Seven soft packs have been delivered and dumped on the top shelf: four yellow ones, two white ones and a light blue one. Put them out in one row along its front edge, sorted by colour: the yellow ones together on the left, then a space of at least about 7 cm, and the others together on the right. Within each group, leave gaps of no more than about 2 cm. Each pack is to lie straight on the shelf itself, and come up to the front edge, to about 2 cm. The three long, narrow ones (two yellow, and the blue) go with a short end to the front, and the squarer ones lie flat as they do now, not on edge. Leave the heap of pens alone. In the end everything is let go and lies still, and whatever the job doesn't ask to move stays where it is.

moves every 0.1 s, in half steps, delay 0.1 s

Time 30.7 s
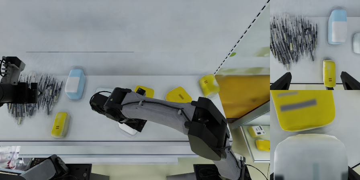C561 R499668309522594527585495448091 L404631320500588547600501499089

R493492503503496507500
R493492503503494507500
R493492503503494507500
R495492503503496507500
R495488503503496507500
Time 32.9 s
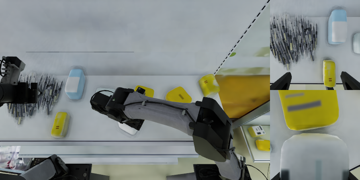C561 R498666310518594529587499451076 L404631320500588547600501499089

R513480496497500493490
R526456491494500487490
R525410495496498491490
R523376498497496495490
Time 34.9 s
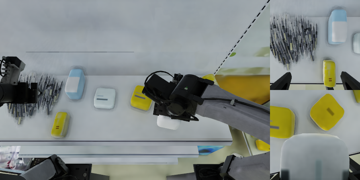C561 R537645308512594532598495479076 L404631320500588547600501499089

R549498499502476513490
R542502502505474515490
R546512502505470515490
R559520499504468513490
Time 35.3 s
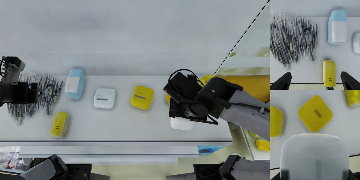C561 R549646307509595532599495487076 L404631320500588547600501499089

R562522503508468514490
R553528510512466514490
R549536511512464514490
R543542512512470514490
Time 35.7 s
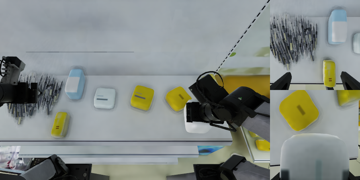C561 R565651305506595530600495494076 L404631320500588547600501499089

R532542514514474515490
R522540514514478513490
R509528518514482513490
R500522520516486513490
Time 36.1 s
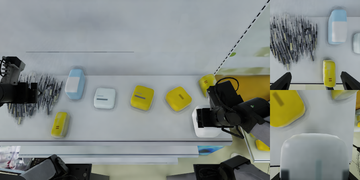C561 R574658303505596528600495499076 L404631320500588547600501499089

R496520522516490513490
R494520519514492513490
R492516519514494513490
R492512521514494513490
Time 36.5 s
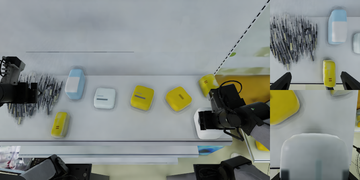C561 R577662302505596528600495500076 L404631320500588547600501499089

R488508520514494513490
R488510520514494513490
R487512518514494511490
R487516516512496510490
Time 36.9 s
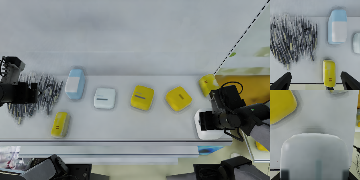C561 R578664302505596527600495499076 L404631320500588547600501499089

R487512518514496511490
R486506520514496511490
R486504520514496511490
R487504518512496510490
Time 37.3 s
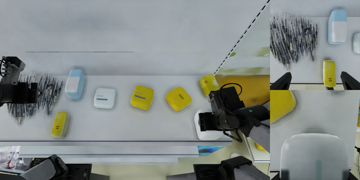C561 R578665302505596527600495499076 L404631320500588547600501499089

R487504516512496510490
R487504516512496512490
R487502514510496510490
R488500512507496507490
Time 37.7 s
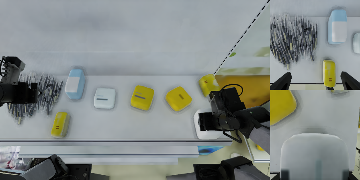C561 R577665303503595530600497499076 L404631320500588547600501499089

R490498510505496505490
R495498507
R497498506
R499496504
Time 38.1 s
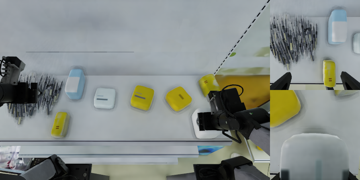C561 R576666304499595532600500501076 L404631320500588547600501499089

R501496504
hold
hold
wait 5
R500498502502500500517
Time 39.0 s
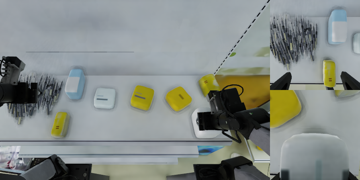C561 R576666304499595532600500501076 L404631320500588547600501499089

R500498500502500500517
R500498502500500500515
hold
hold
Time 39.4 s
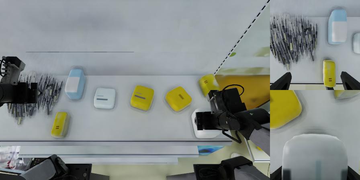C561 R576665304499594533600500501091 L404631320500588547600501499089

hold
R504486489494500499500 L517504505
R506470479488500498500 L533510508496502501500
R506448479488498498500 L558520515494506501500
R504436480490494498500 L574528520490510500500
R504440480490492500500 L572534517490508500500
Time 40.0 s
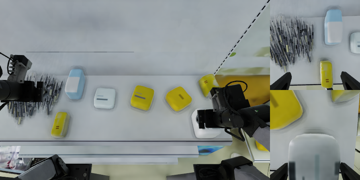C561 R576658305500594533600500501091 L412633323502590544600501493089

R512444488494490501500 L570530517492508501500
R520446500498490502500 L572532519492508501500
R524446511502488502500 L578532520492512501500
R513462506500486502500 L556528516494506501500
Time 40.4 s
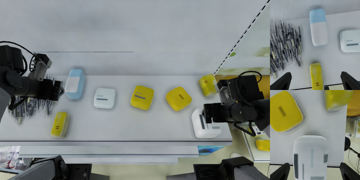C561 R580648308499593536600500502091 L425635326506591541598501482089

R520466512502488502500 L554528514494506501500
R529468518504492503500 L560526515493508503500
R542458528509496504500 L580530519491514502500
R528464525508494501500 L562526516494510501500
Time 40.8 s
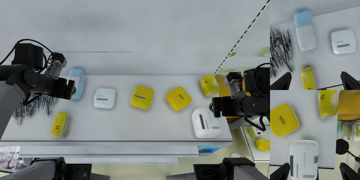C561 R587642312499591540600500502091 L436638328509592538596501474089

R524466523508494501500 L560520517496510501500
R526468523508494503500 L563516520498510502500
R536462527509498504500 L581520523495516503500
R527468521508498503500 L567512523498512502500
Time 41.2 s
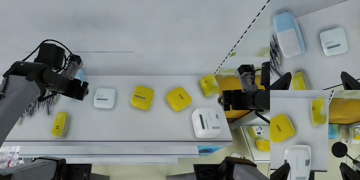C561 R594636316500589545600500500091 L447643329512594532594500465089

R513476517506496503500 L565508524500512502494
R508482514504494503500 L569506523500512502494
R512482512503496505500 L583512522497518504500
R508484510 L566510518498512502500
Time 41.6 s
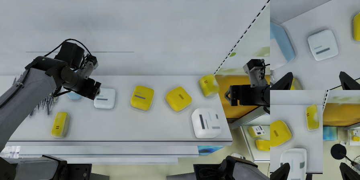C561 R598633319501588548600499499091 L458645332514595528590500455084

R499490506 L564512516495514503500
R489496502499496504500 L569514513495516503500
R490498500 L585518512491520504500
R490498500 L562518503493514505500
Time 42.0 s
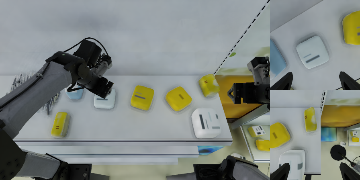C561 R599632320501587548600499499091 L468647334515596525585500448084

R492498501 L560518505491514504500
R492500501 L564518504491516506500
R494500499 L582522505488522508500
R494502497 L560520495488518508500
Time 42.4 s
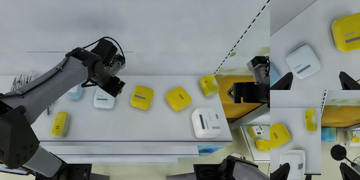C561 R598632320500588548600500500091 L481650337517596521579500439084

R496500497 L554524492488518510500
L557524490486520510500
L574528495486524512500
L582532495486528512500
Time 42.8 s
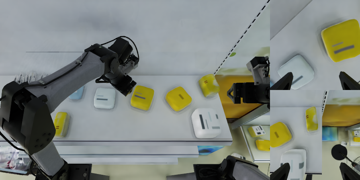C561 R598632319499588548600501500091 L490652339516597518575499434084

L581534493486526512500
L576532494486526512500
L572528495488524512500
L564526494488522510500
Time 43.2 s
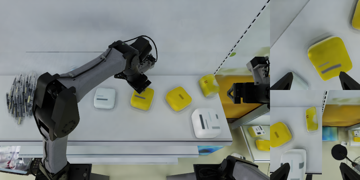C561 R598632319499588548600501500091 L507656343517598514566499425084

L551524489488520510500
L537524485488518510500
L528524483488516510500
L522524480488514510500
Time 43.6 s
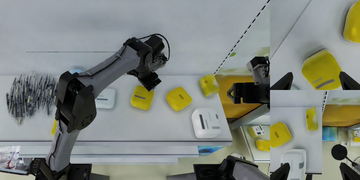C561 R598632319499588548600501500091 L516656346517598513561500421084

L518524479488512510500
L514524478490510510500
L512526478490510508500
L512526480490510508500
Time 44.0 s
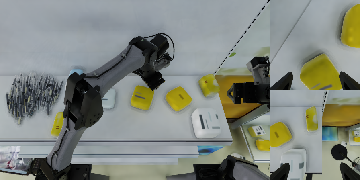C561 R598632319499588548600501500091 L519657347517598512559500419084

L513524482490510508500
L513524482490510508500
L506524477490510508500
L501524474490508510500
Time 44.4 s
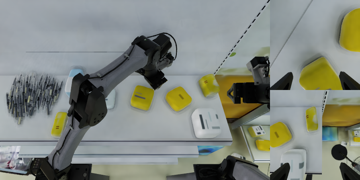C561 R598632319499588548600501500091 L521657348517598512558500418084

L498524475490508508500
L498522477490506508500
L498524477490506508500
L498522477490506508500
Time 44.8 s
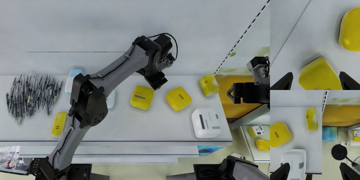C561 R598632319499588548600501500091 L521658347516598511557500418084

L500520480493506507500
L499512486495504505500
L499504492
hold
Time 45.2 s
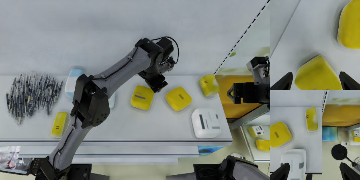C561 R598632319499588548600501500091 L521660345513599508555499417084

hold
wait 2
L509508506503502494500
L519516510506502491500
L517528509506502491500
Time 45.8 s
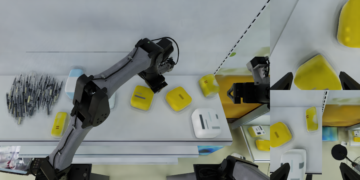C561 R598632319499588548600501500091 L521661344513599507555499417084

L515532507506500491500
L509522504508500491500
L508510503508502491500
L502492500508500489500
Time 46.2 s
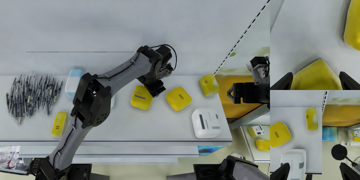C561 R598632319499588548600501500091 L520672343510599504555498416084

L500474500510500490500
L493464493510498490500
L490456490510496492500
L483456485507492495500
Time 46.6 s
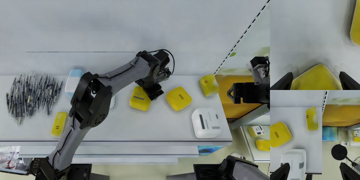C561 R598632319499588548600501500091 L518674341510599504555498416084

L479456482507490497500
L469458470504488503500
L459460460501484506500
L452460452501482508500
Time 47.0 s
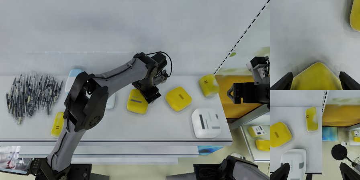C561 R598632319499588548600501500091 L514673336507600502556497417084

L443462445500480510500
L438464440501480508500
L436466439503478507500
L431468443503480505500
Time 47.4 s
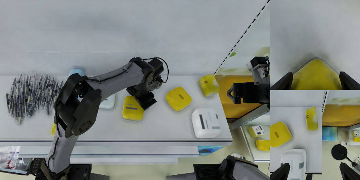C561 R598632319499588548600501500091 L505672325501600496561496421084

L430468450506482503500
L452470473508486499500
L447474480509490498500
L437480480511492498500
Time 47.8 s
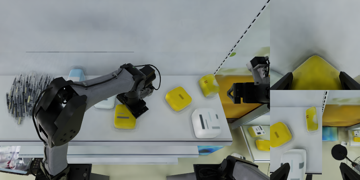C561 R598632319499588548600501500091 L497670318499600494564496423084

L440482481509492498500
L431480489511492498500
L427480499511494496500
L431482499511496498500
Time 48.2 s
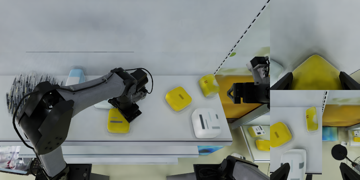C561 R598632319499588548600501500091 L488670313498600494566496425084

L425482500511498498500
L420486502510500500500
L427488501510500500500
L420488502508500499500
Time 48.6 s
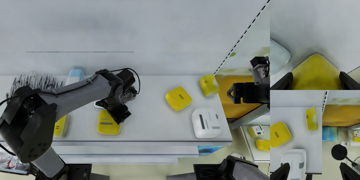C561 R598632319499588548600501500091 L478670312498600493567496426084

L416488501508502499500
L427488501508502501500
L423488496508500501500
L426490492508500501500
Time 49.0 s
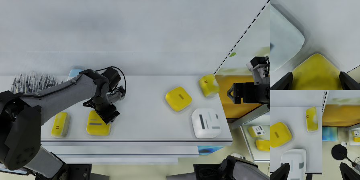C561 R598632319499588548600501500091 L467669312499600493568496427084

L433492490508500501500
L438492493508500501500
L447494492508500503500
L450494493508500503500
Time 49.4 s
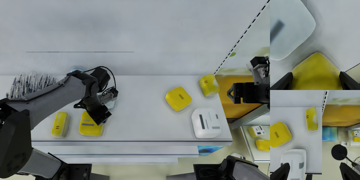C561 R598632319499588548600501500091 L459669311499600493568496427084

L452494493508498503500
L456494494508498503500
L461496493508496503500
L463496493506496503500
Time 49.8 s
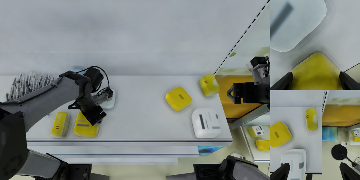C561 R598632319499588548600501500091 L455669310499600493569496428084

L465496493506496503500
L466496496506498503500
L467496494506498503500
L467496492508498503500
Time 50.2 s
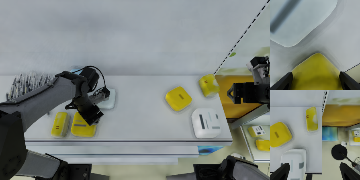C561 R598632319499588548600501500091 L452669310499600493570495429084

L473496493508498503500
L477494494508498503500
L482496497508498503500
L482496497508498503500
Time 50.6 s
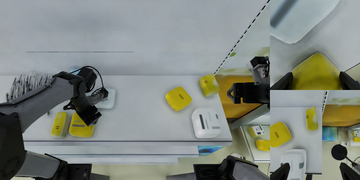C561 R598632319499588548600501500091 L451669310499600493570495429084

L482496497508498503500
L482496497508498503500
L484496497506498503500
L490496500
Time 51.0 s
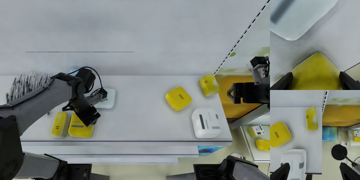C561 R598632319499588548600501500091 L449669309499600495570497429084

L496500501
hold
hold
hold
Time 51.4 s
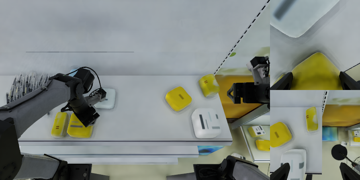C561 R598632319499588548600501500091 L448669309498600495570498429084

hold
L503482496496498501500
L503464492491496502500
L507442505494490501500
L509424520496484499500
L513436537505470495500
L512458545508458491500
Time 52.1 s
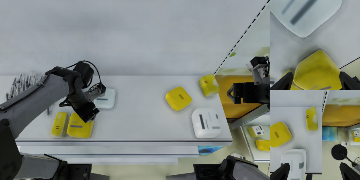C561 R598632319499588548600501500091 L450660314499600499573500431084

L509480540508448491500
L510488543508444491500
L513492549510442492500
L514492557514442492500
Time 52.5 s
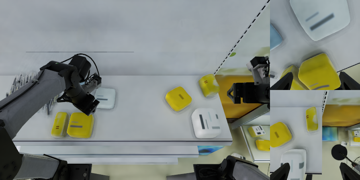C561 R598632319499588548600501500091 L449657318500600503586502449084

L513496561516442493500
L511498563515442495500
L511498563517442495500
L510498567517442495500
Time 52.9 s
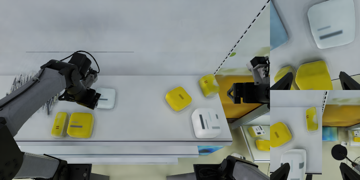C561 R598632319499588548600501500091 L450658323500600509596502472084

L510496567519442495500
L512496567519442495500
L514496568521442498500
L514496568520442500500
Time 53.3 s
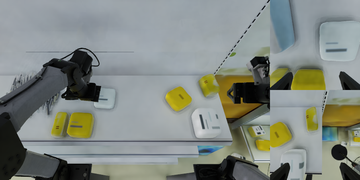C561 R598632319499588548600501500091 L449658329497599515600503498084

L514496566522444500500
L515496564522444500500
L513498561522444502500
L511498561520444504500
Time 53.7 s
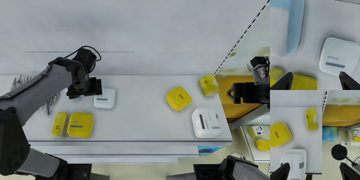C561 R598632319499588548600501500091 L450659335491597521597505522084

L511500559519444506500
L510502557519444506500
L511506553519446506500
L509508550519448508500
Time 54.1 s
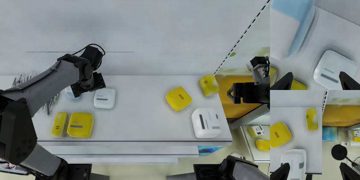C561 R598632319499588548600501500091 L450659341482595524589506545084

L512512547517454507500
L512512543515460505500
L512512537513466505500
L511508530511474504500
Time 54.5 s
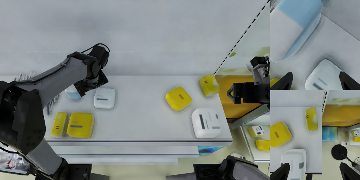C561 R598632319499588548600501500091 L450662345474593524579506560084

L511510527509480504500
L512512525508484503500
L512518523508486503500
L512518523508488503500
